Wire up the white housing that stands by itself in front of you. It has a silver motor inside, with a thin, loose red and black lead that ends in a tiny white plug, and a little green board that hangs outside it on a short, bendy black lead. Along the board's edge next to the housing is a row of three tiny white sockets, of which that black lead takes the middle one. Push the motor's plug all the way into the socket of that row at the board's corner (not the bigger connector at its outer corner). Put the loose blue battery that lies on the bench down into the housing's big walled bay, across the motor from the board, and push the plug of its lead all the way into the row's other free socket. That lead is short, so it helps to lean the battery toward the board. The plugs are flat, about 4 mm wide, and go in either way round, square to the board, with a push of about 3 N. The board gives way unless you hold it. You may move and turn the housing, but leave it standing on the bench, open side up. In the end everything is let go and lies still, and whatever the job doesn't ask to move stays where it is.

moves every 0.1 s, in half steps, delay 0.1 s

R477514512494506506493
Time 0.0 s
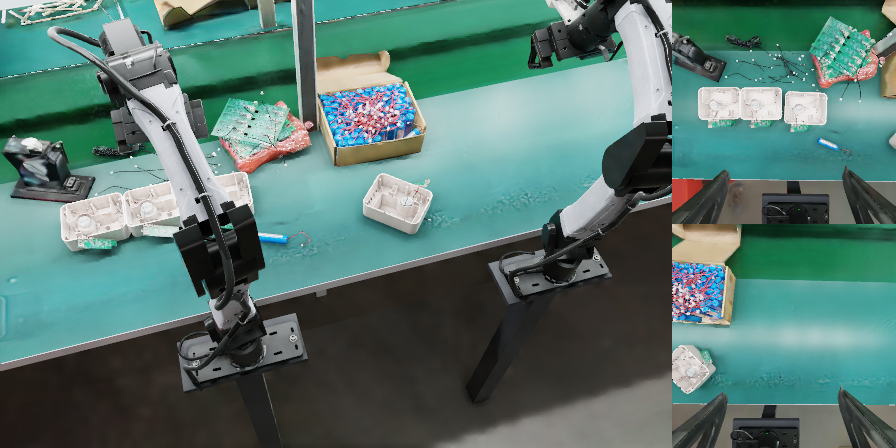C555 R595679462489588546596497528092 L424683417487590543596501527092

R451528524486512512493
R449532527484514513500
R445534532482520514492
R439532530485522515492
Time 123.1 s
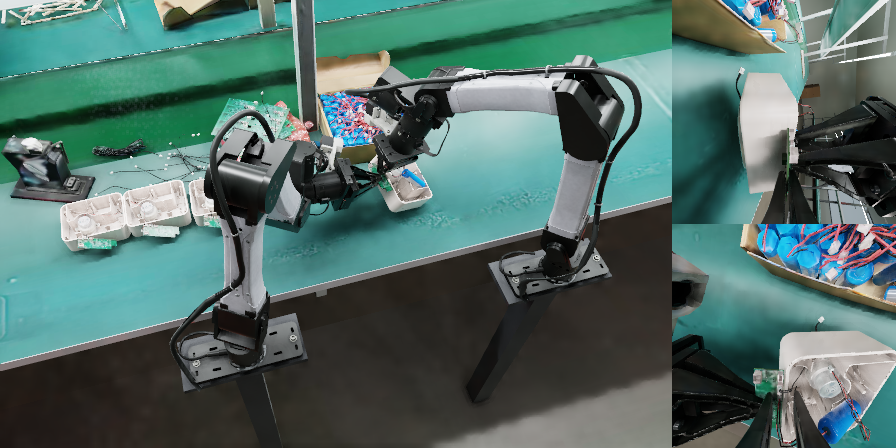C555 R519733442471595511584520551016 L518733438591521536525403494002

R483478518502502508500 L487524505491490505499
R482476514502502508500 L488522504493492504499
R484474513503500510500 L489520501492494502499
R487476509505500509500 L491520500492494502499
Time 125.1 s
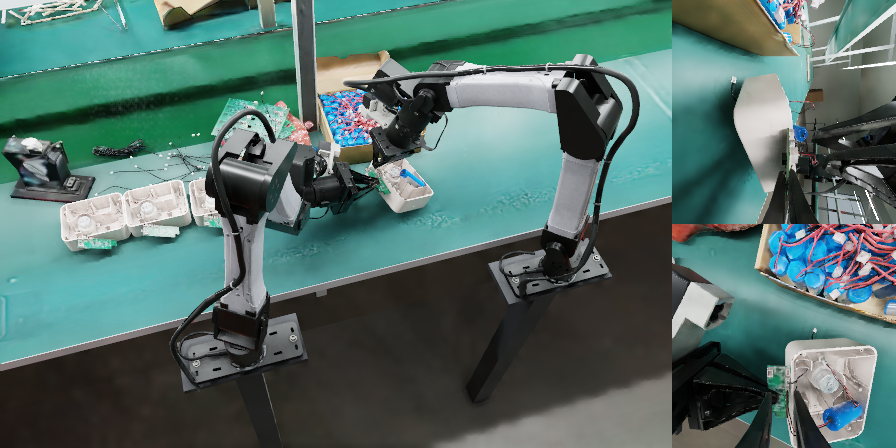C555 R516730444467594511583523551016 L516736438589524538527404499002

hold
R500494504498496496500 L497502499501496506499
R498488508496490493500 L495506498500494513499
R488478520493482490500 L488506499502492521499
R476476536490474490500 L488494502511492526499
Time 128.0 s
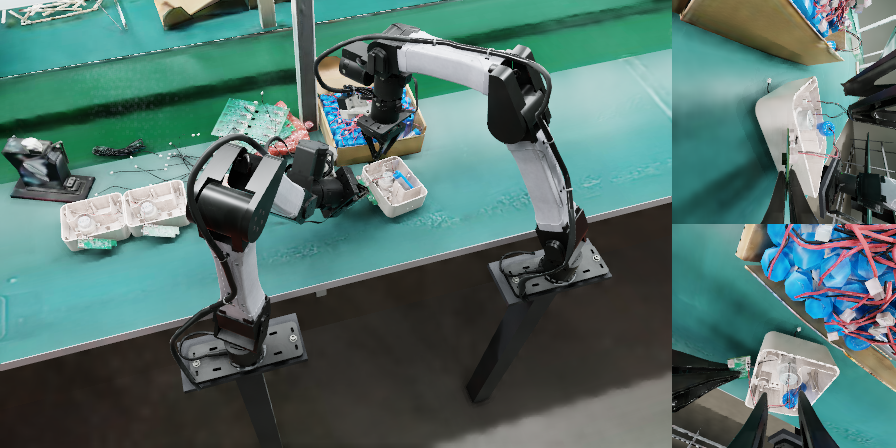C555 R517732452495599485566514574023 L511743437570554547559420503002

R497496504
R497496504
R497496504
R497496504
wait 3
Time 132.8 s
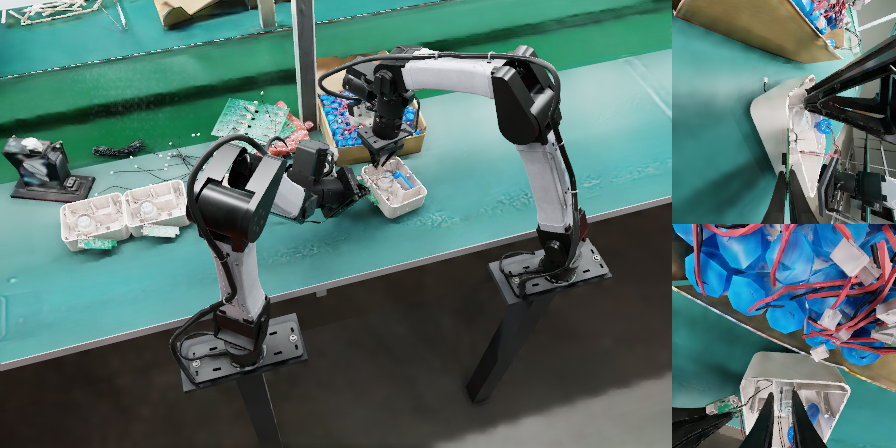C555 R518741452491599494582511556013 L511742437571553546559419503002

R496500502500500500487
R496500502
R496500502
R496500502
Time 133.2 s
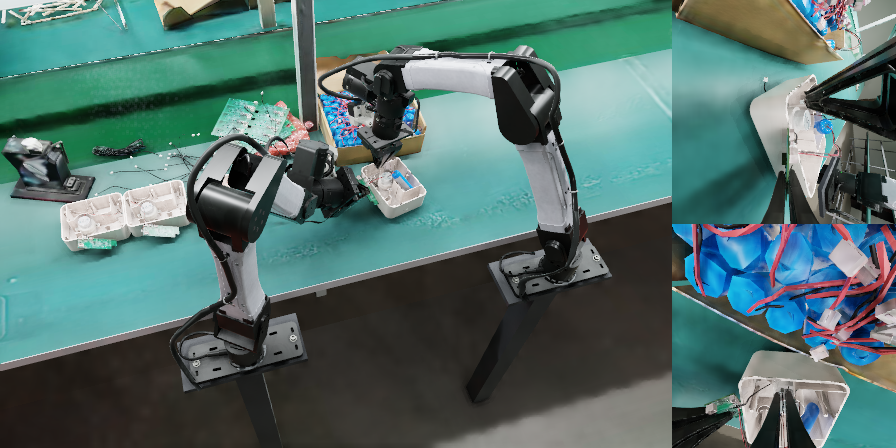C555 R518741452491599494582511556003 L511742437571554546559419503002

hold
hold
hold
hold
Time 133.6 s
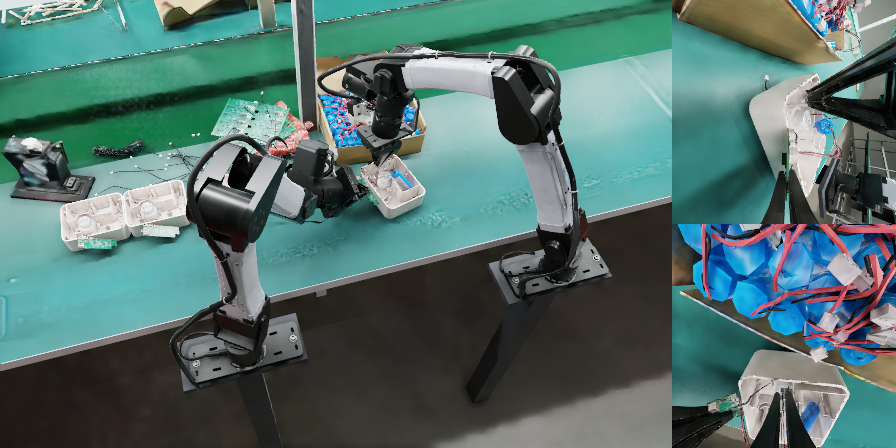C555 R517740453491599494582511556003 L511743437570554547559420503002

hold
R500504500
R502504499
R501504497
R501504497
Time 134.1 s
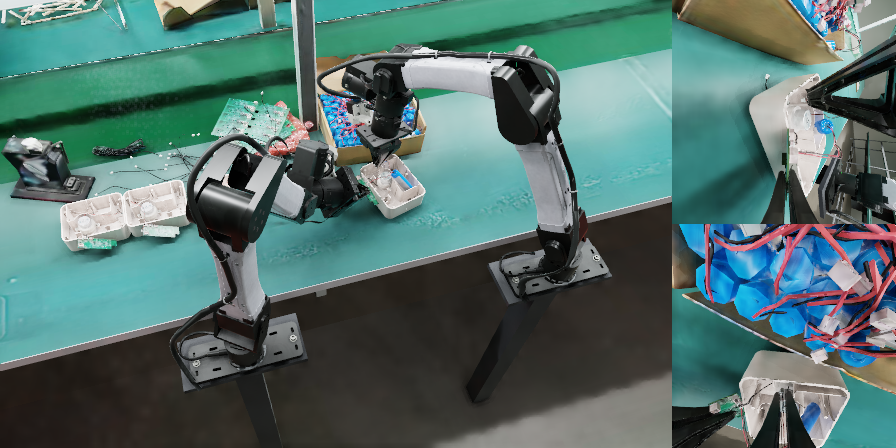C555 R517740453491599494582511556003 L511743437570554547559420503002

R501504497
R502504499
R502504499
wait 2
R501494497497500504498
R499486498498500508498
R497478495495500521498
R494468489493498533498
R493470479492496545498
R491470475492496549498
R493474474492494536498
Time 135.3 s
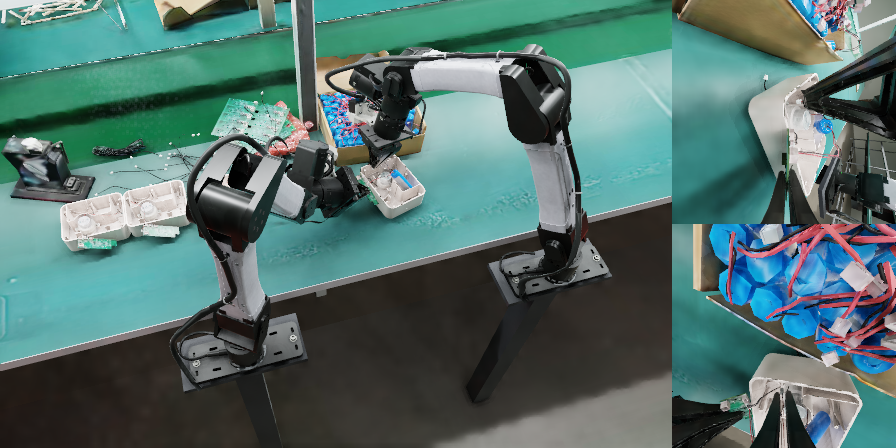C555 R515740452476597493580523556003 L511743437570554547559420503002

R493476470490494532498
R491476475493494533498
R495472473493494533498
R499470480495496525498
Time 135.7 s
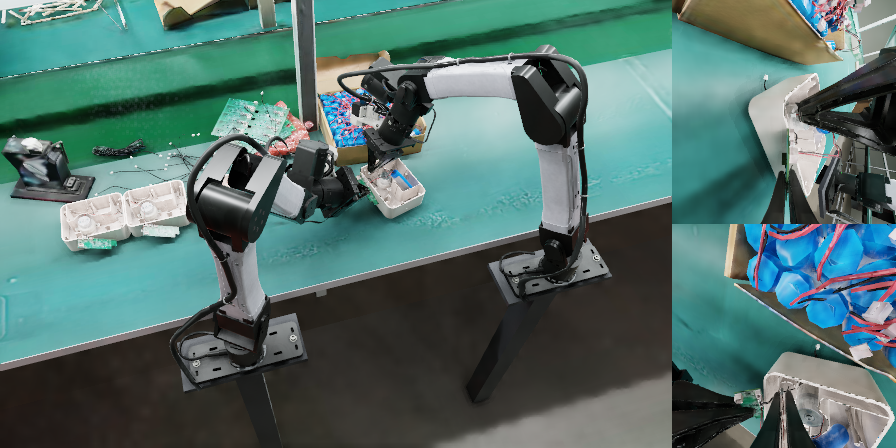C555 R513741449463592490575537555003 L511743437570554547559420503002

R496472480496494522498
R491472480497494524498
R492474481498496522498
R493474483498496517498
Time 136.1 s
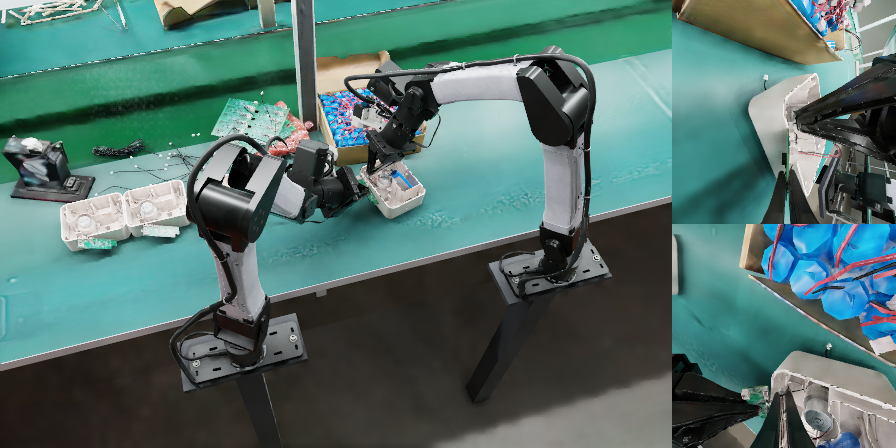C555 R513741447456589488571543555003 L511742437570554546559420503002

R495474487498498513498
R497472490498498513498
R497472490498498513498
R497474490499498512498
R497474490499498512498
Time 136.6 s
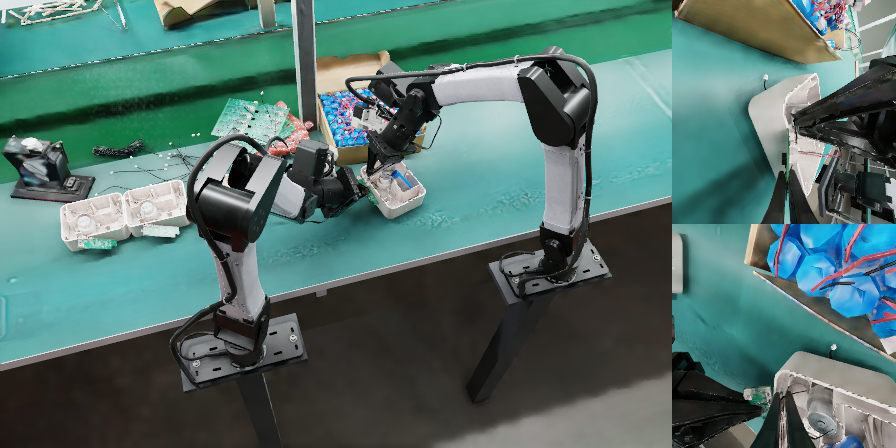C555 R512741447455588488570544556003 L511742437571553546559419503002

R496474493498498510498
R494478494498498510498
R493484495498498508498
R494492494
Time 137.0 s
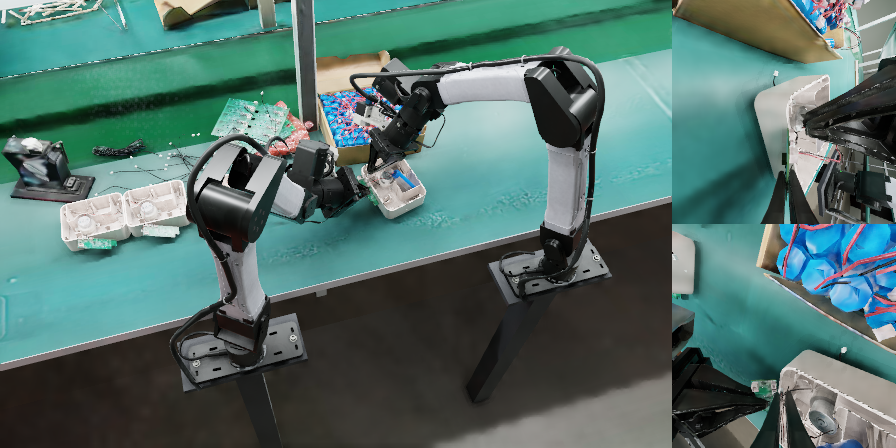C555 R512738446451586488569547555003 L511742436571553546559419503002

R498498496
hold
hold
hold
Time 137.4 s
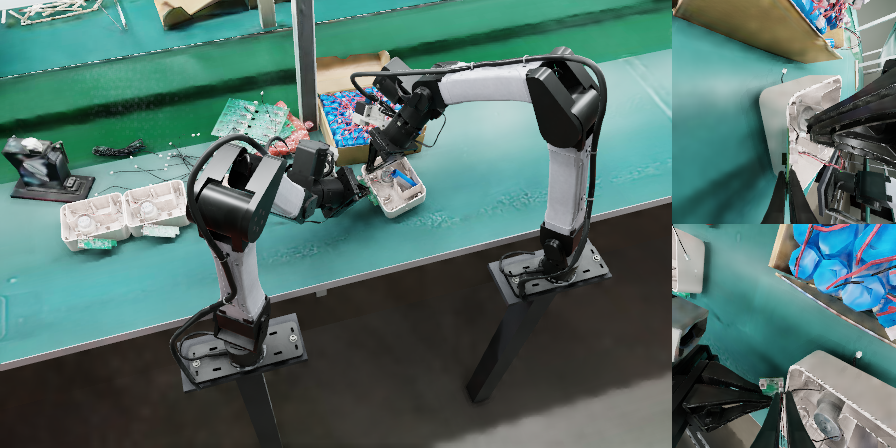C555 R512737446450585486567549555003 L511742436571553546559419503002

hold
R501504502
R498504501
R498506501
R498506501
R498506501
R498506501
R498506501
R498506501
R498506501
R498506501
R498506501
R498506501
R498506501
R498506501
R498506501
R498504501
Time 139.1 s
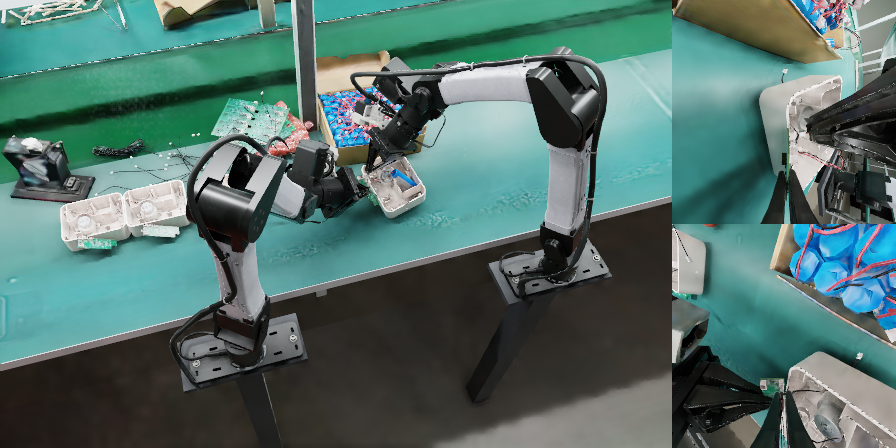C555 R512737446449585486567549555003 L511742437571553546559419503002

R500504500
hold
hold
hold
hold
L502500499
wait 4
L502500499
L504500498
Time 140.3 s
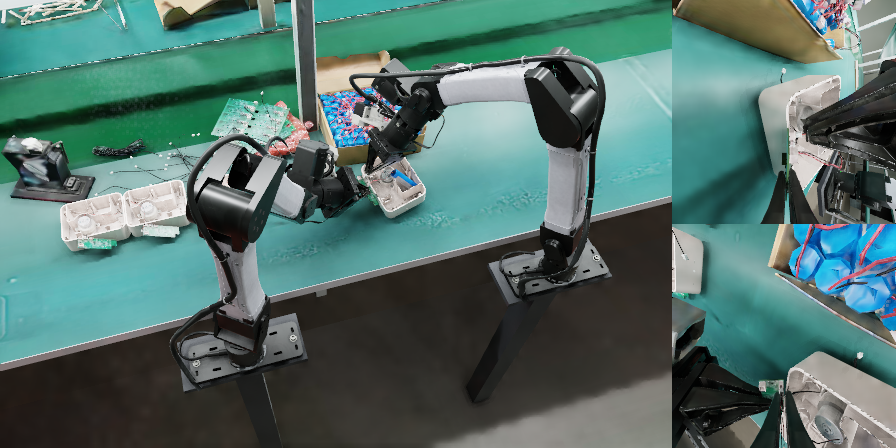C555 R511738446450585487568548555003 L511742437571553546559419503002

L504500498
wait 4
L504502498
L504502500
L502504499
hold
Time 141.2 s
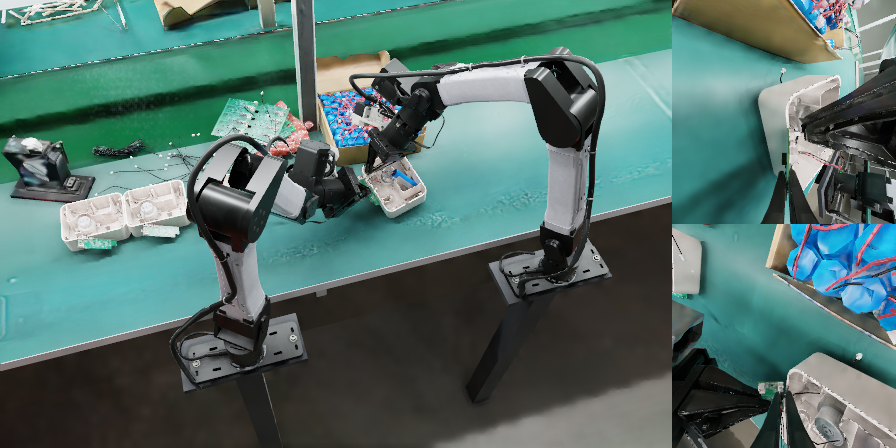C555 R512738446450586487568548555003 L512742437571553546559419503002

hold
hold
hold
hold
hold
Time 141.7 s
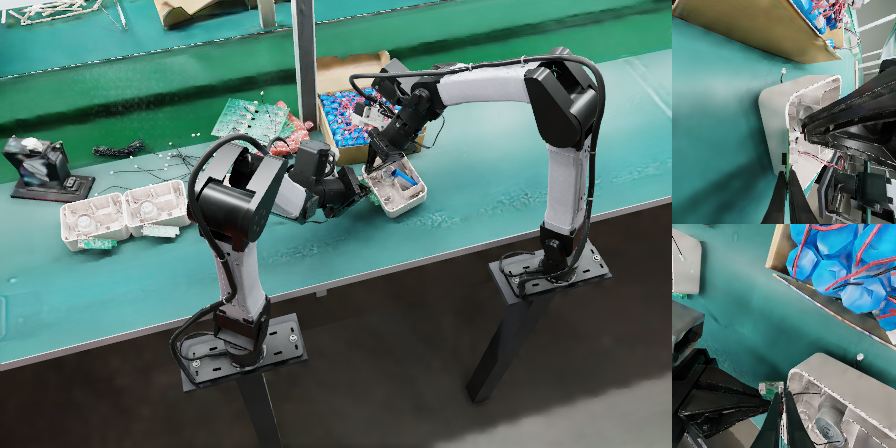C555 R512738446450586487568548555003 L512743437571553546559419503002

hold
L500502500
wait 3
R497500499
hold
R496502500
R496502500
R496502500
hold
hold
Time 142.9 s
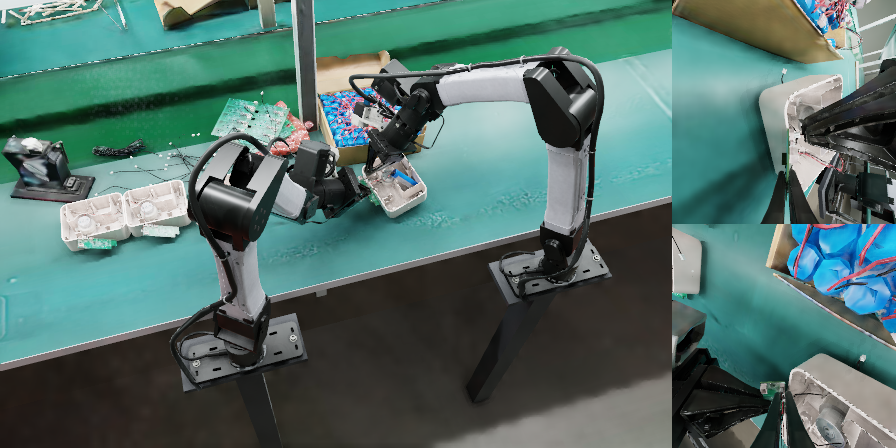C555 R511738446450586486568548555003 L512743437570554546559420503002

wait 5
L502498499
L502498499
L501496497
L501496497
L501496497
L501496497
L501496497
L501496497
L501496497
hold
hold
L500496500
L500496500
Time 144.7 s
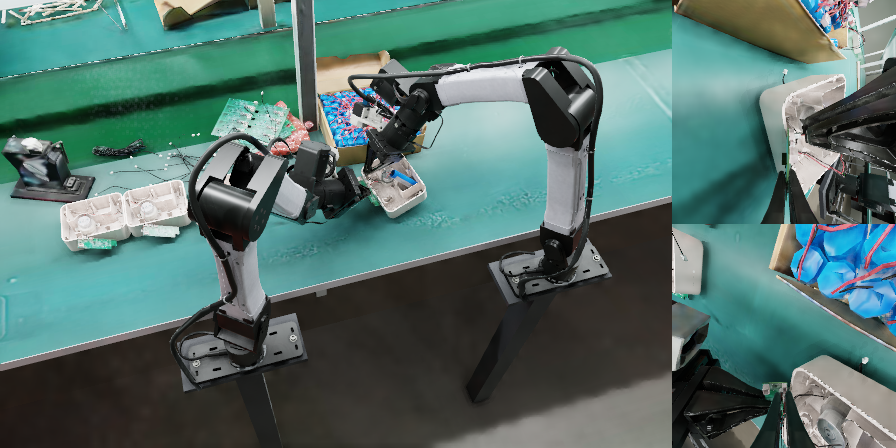C555 R511738446450585486568549556003 L512743437570554546560420504002

L500496500
L500496500
L500496500
L500496500
hold
R503500501
R505502502
R505502502
R505502502
R507502501
R507502501
R507504501
R507502501
R507504501
R506504499
R506504499
R506504499
R505502497
R505502497
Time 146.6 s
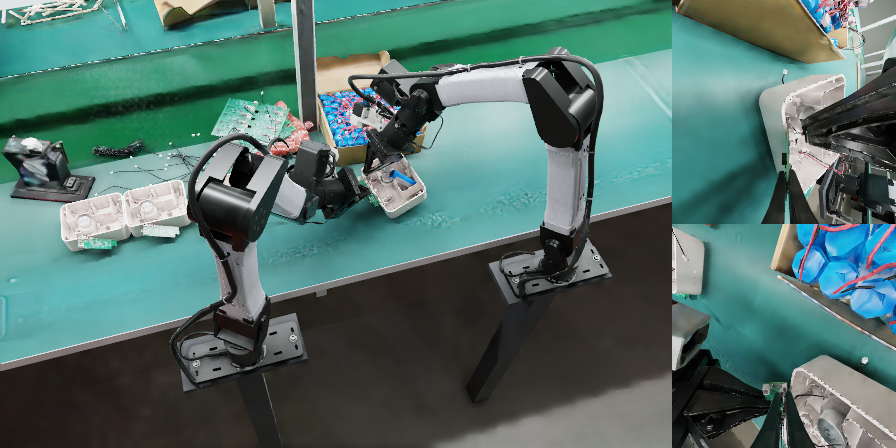C555 R511738446449585486567549556003 L512743436570554546560420504002

R504502498
R504504498
R504502498
R504502498
R502502499
hold
hold
L498500501
L498502501
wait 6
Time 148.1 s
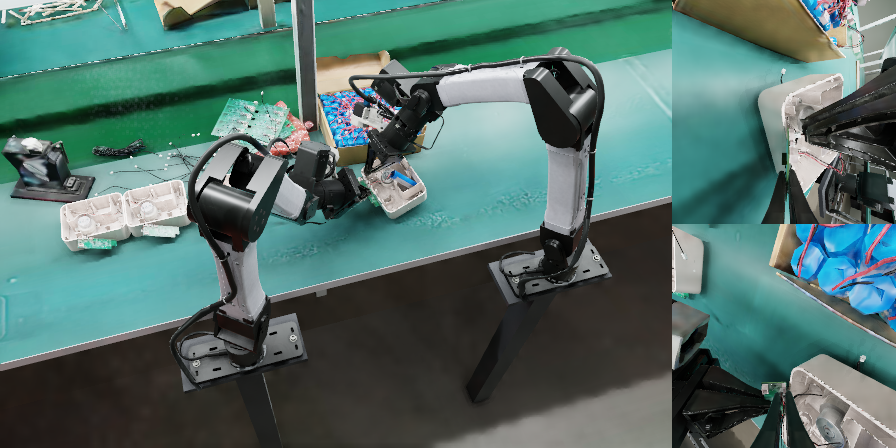C555 R511738445450585486567549556003 L512743436571554546559420503002

hold
hold
hold
hold
hold
hold
R501502502
hold
hold
R501502502
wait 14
R497504499
R497506499 L502500499
R495510498 L504496500
R493512499 L504494500
R490516498 L505490502
R491518500 L507488501
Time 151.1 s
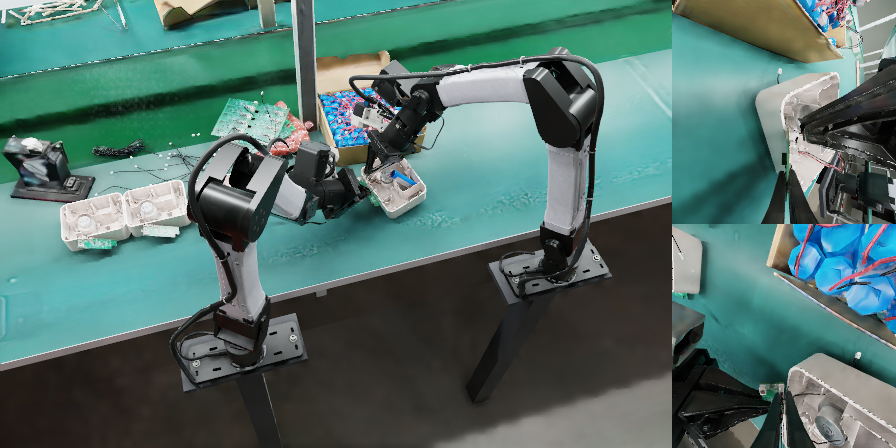C555 R511739446449585486567549556003 L512743436570554547560420503002

R491518500 L512484501
R491518500 L513480500
R494516501 L514478501
R496514500 L516476500
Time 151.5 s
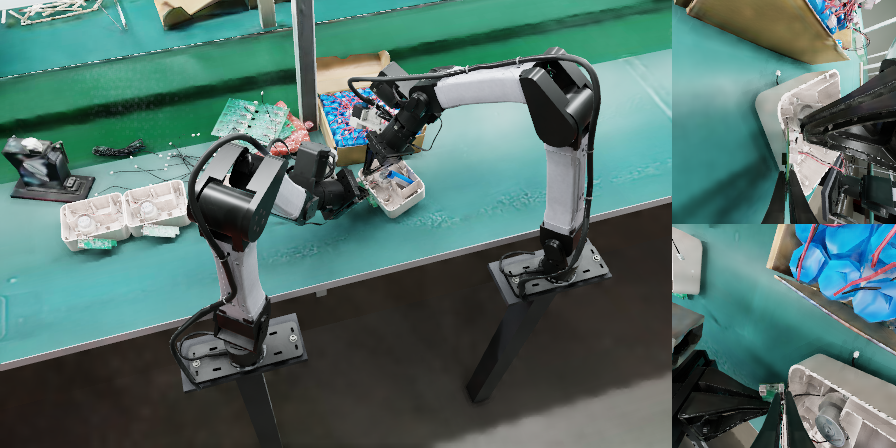C555 R510740446449585486567549556003 L511744436569556547561421505002

R496512500 L518474499502504495499
R496512500 L518474499502504495499
R496512500 L518474499502504495499
R497510499 L518474499504504495499
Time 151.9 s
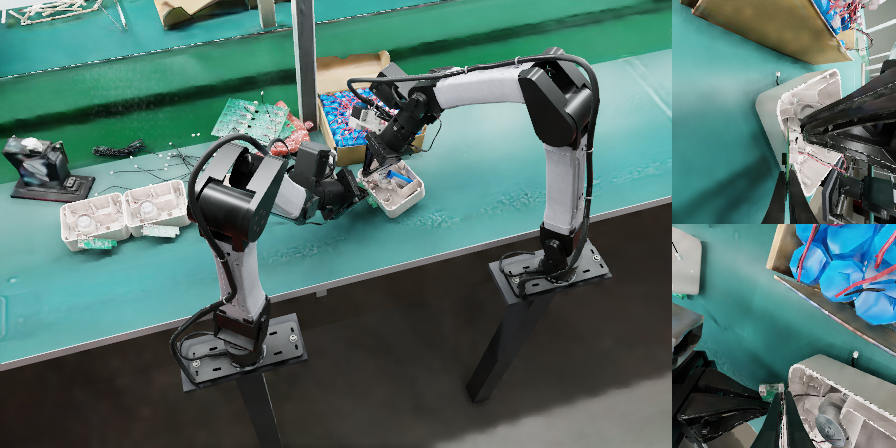C555 R510740446449585486567549556003 L511744436568557547561421506002

R497508499 L518474499506506494499
R497508499 L516474500506506494499
R497508499 L516476500506508494499
R498508501 L516476500506508494499
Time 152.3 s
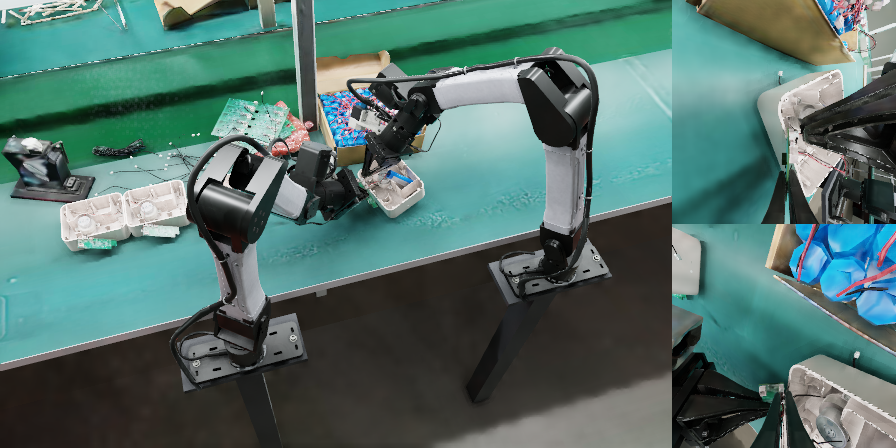C555 R510740446449585486567550555003 L511744436567557547562422508002

R497508499 L516476500506508494499
R497508499 L514478501506508494499
R497508499 L514478501506508494499
R497508499 L514478501506506494499
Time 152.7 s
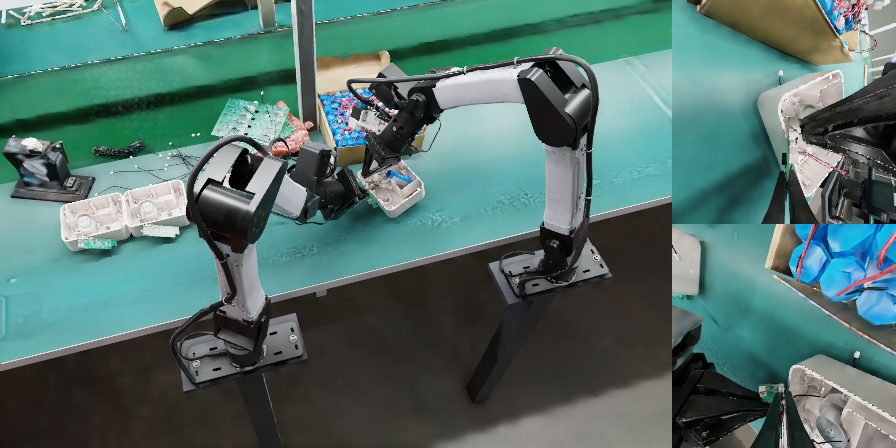C555 R510740446449585486567550555003 L511744436567557547562422508002

R498508501 L514480501506506494499
R497508499 L513480500506506494499
R497508499 L513480500506506494499
R497508499 L513480500506506494499
R497508499 L513480500506506494499
R497508499 L512482501506506494499
R497508499 L512482501506506494499
R497508499 L513482500506506494499
R498508501 L512482501504506495499
R498508501 L512484501504506495499
R497508499 L512482501506506494499
R497508499 L512484501504506495499
R498508501 L512484501504506495499
R498508501 L512484501504506495499
R497508499 L511484499504506495499
R497508499 L512484501504506495499
R497508499 L512484501504506495499
R497508499 L512484501504506495499
R498508501 L511484499504506495499
R500508500 L509488500504506495499
R500508500 L507494501504506495499
R502510499 L505498502504506495499
R504510500 L504504500504506495499
R506508499 L502508499504506495499
R508510498 L501514497503506496499
R506512494 L499518494501506497499
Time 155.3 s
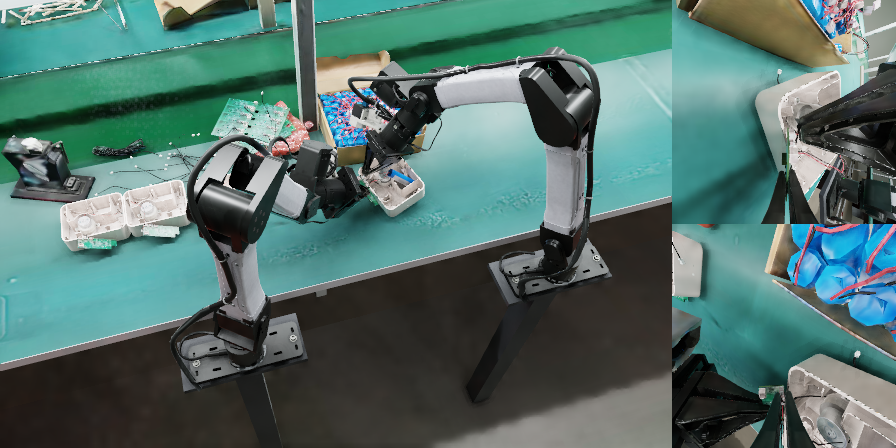C555 R510740446448585487567550555003 L511743437568556548561421506002

R507514492 L498520492499506498499
R505514493 L495520491499506498499
R505514493 L495520491499506498499
R504514491 L495520491
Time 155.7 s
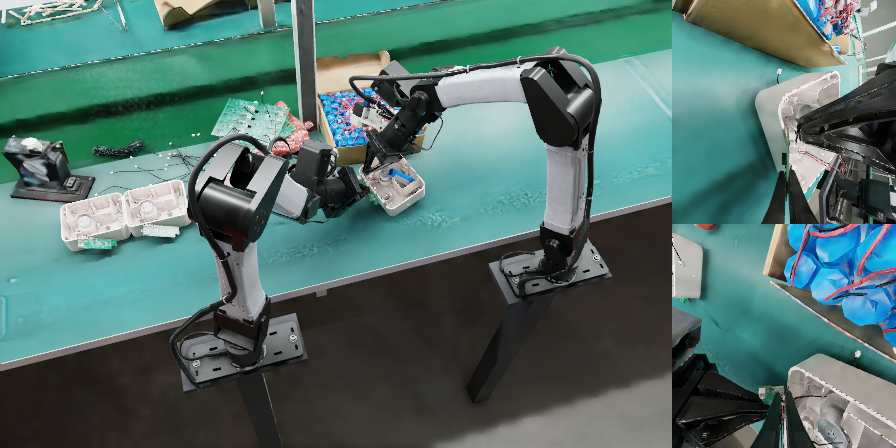C555 R510739447448585487567550555003 L512743437568555548560420506002

R504514491 L495520491
R504514491 L495520491
R504514491 L495520491
R504514491 L495520491
R504514491 L495520491
R504514491 L495520491
R504514491 L495520491
R504514491 L495520491
R504514491 L495520491
R504514491 L495520491
R503510494 L496514493
R504506495 L498508496
R504502498 L499504498
R503498501 L500498500
R501498502501498497514 L499496503
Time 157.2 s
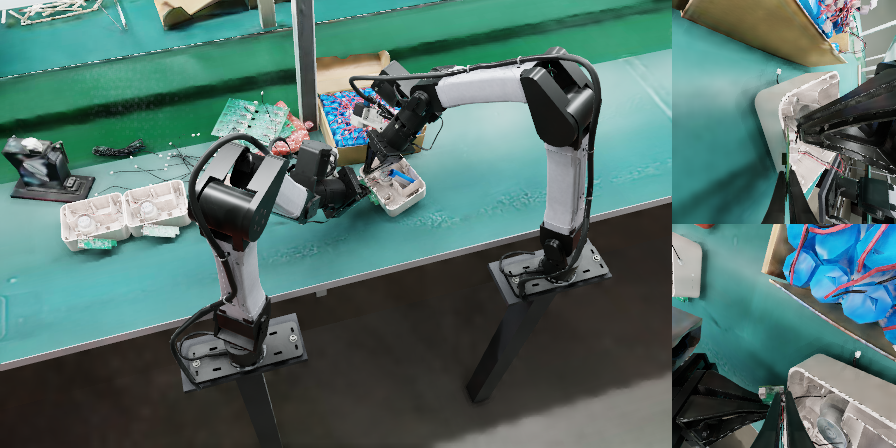C555 R511740446449585486568550554003 L512743437569555547560420506002

R498496505502498499511 L497496506
R496496505502498499507 L495496507
R493494504 L486506508
R493494504 L486506508
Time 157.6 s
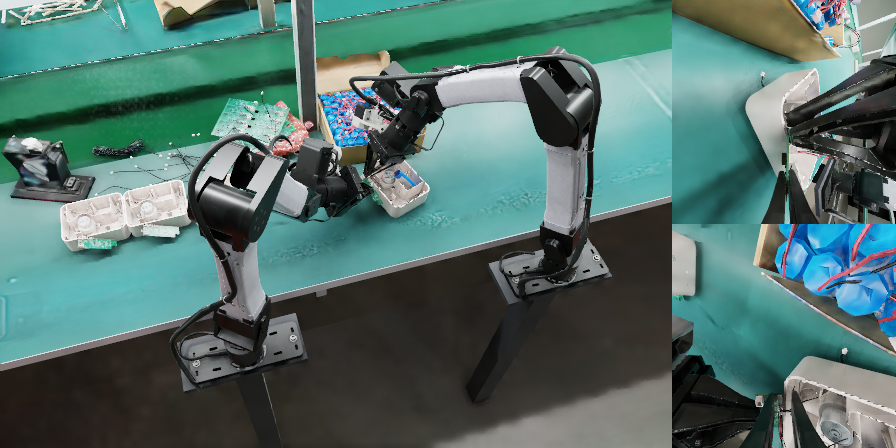C555 R512740446450585486569549554012 L513742437571554545558419504002

R493494504 L486506508
R495488507 L486506508
R496484509 L489506508
R498478513 L490508507
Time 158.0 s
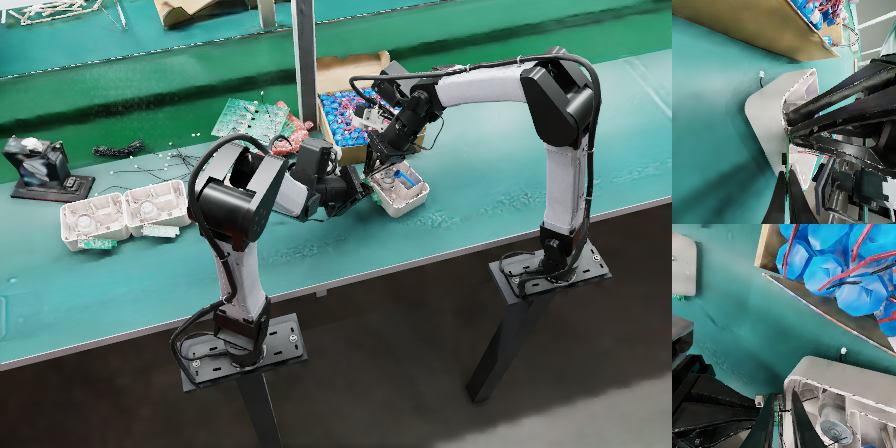C555 R512740446450586486569549554012 L513742437572553545558419503002

R501474515 L488510507500494504499
R503466519504496503500 L488512507497494504499
R507460521505496504500 L487514505496492505499
R510452519505496504507 L486518503496492505499
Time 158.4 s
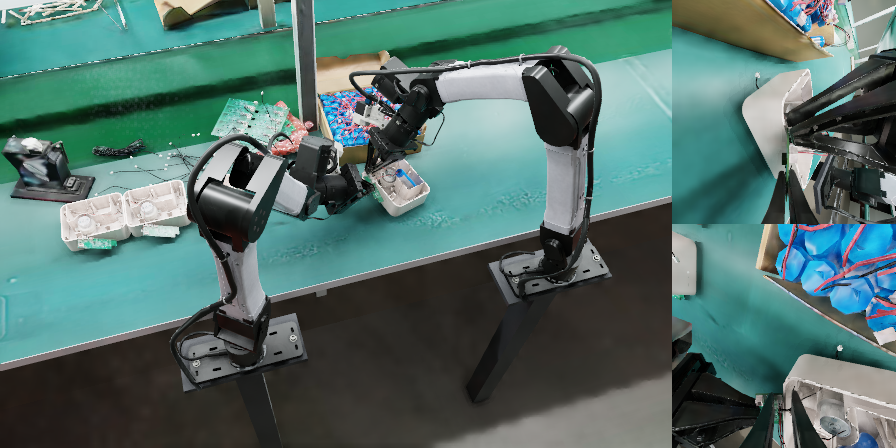C555 R512738447452586485569548554012 L514740437573552545558418500002

R511446517506496506507 L485522501494492506499
R512444514506496506505 L484526500492490506499
R510442510506496508506 L483530498490490507499
R508438511507498510505 L483530498490490507499
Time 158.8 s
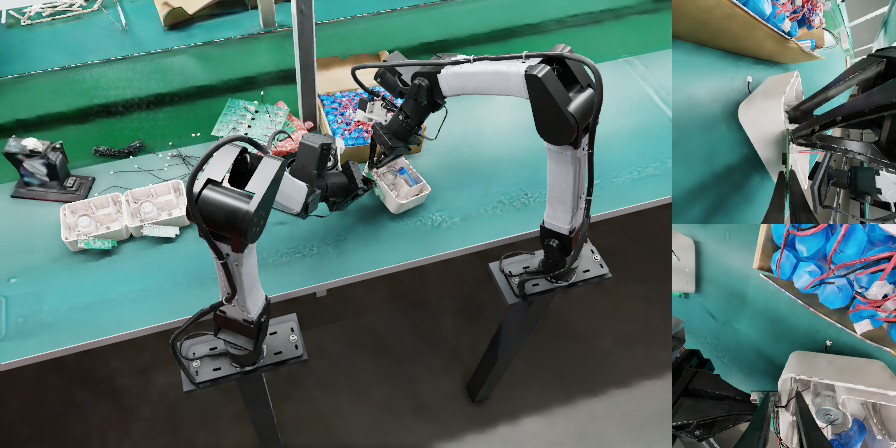C555 R515736447454587484570547553019 L515738438574550545557418497002

R507434512508498511500 L485530497490492507499
R506428511509498513500 L486528496492492506499
R504424512512498514500 L490524494493494504499
R504424512512498514500 L492522493493496504499
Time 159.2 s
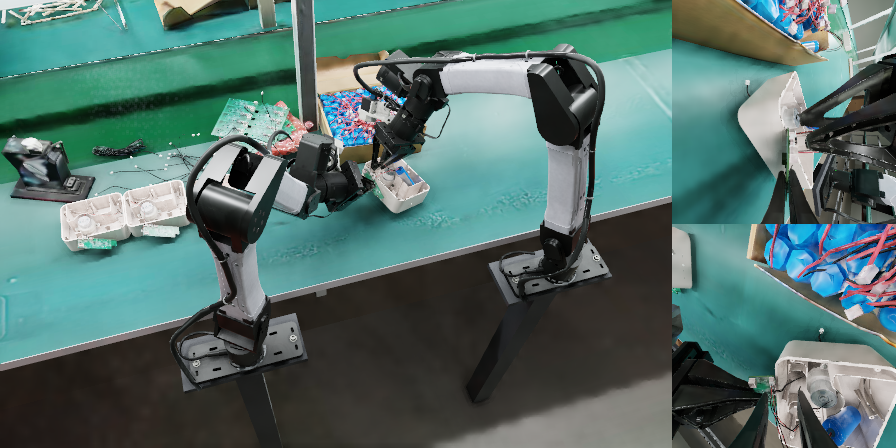C555 R516735447455588483571547553022 L514739438573551546558419499002

R501430511511498512500 L494522492492498502499
R499438512509498513500 L495520491494498501499
R498442513509498513500 L495518491494500501499
R499442512509498513500 L498516492
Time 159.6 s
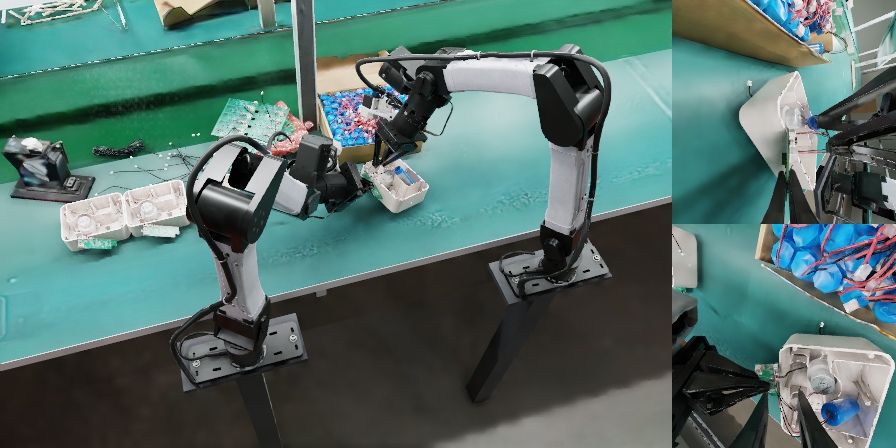C555 R517733446455588483571547553022 L513740438571552547559419501002

R499442512509498513500 L501508497
R499442512509498513500 L499508498
R495450512509496513500 L499506498
R496470505505496509500 L499504498
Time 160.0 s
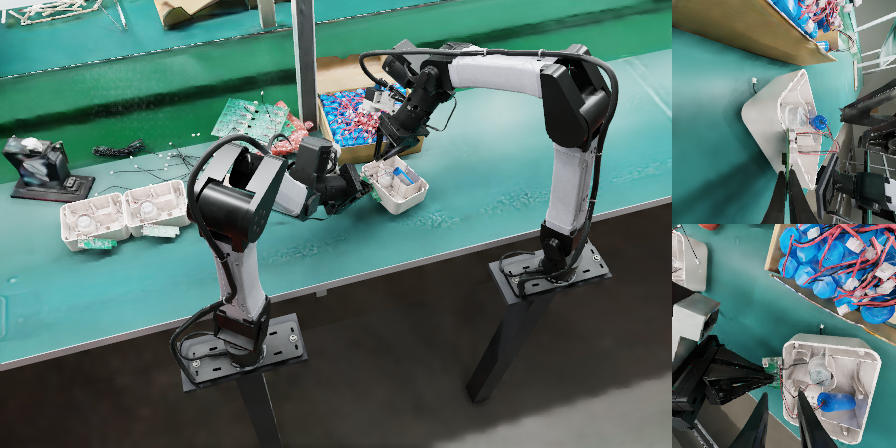C555 R517728448452587486569547554022 L513741438571553547559419502002

R498492496
R500502496
hold
hold
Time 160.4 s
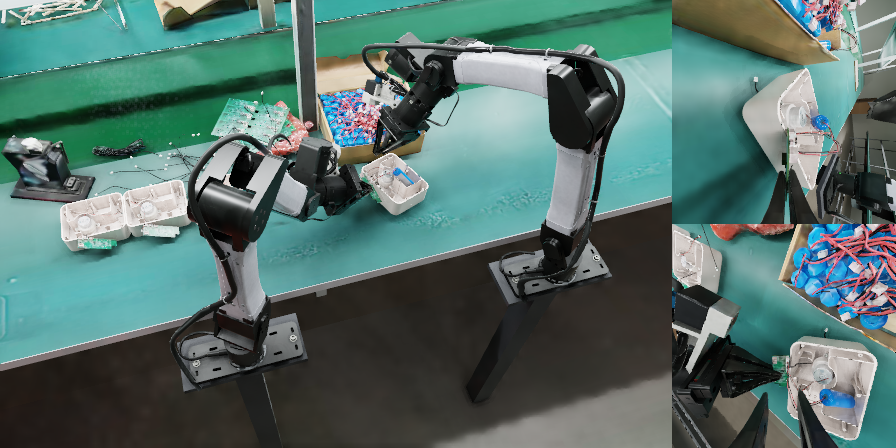C555 R517726448450585487567548556022 L513742437571553546559419502002

hold
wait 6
R490518503
R480532509
R474544511
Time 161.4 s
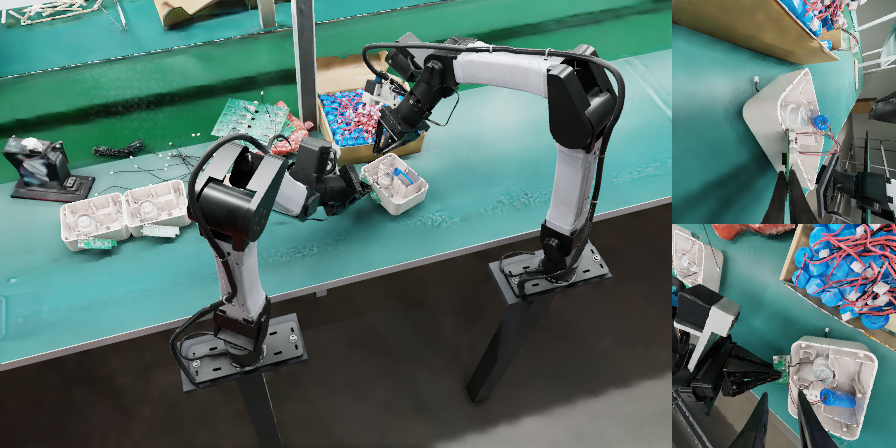C555 R516726449449585487567549556022 L513742437571553546559419502002

R472554508
R480542504
R483538498497502495496
R482536492
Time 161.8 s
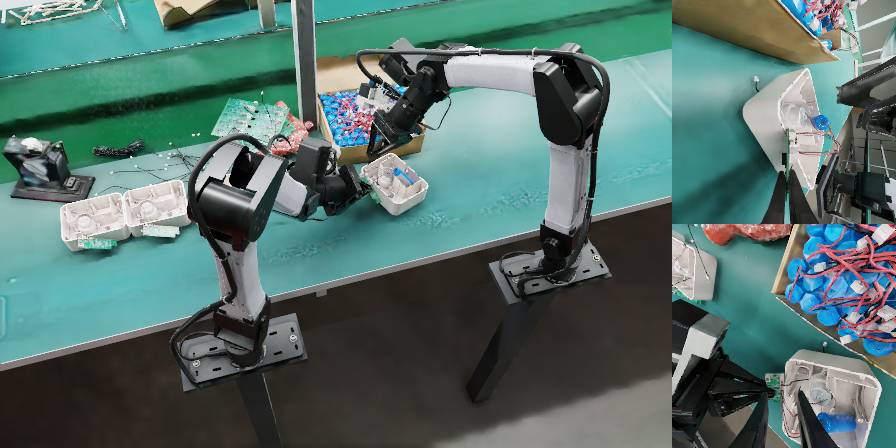C555 R514731451449585487566549557022 L513742437571553546559419502002

R485534492
R491536487497502495500
R495540487497502495500
R498540483496502493500
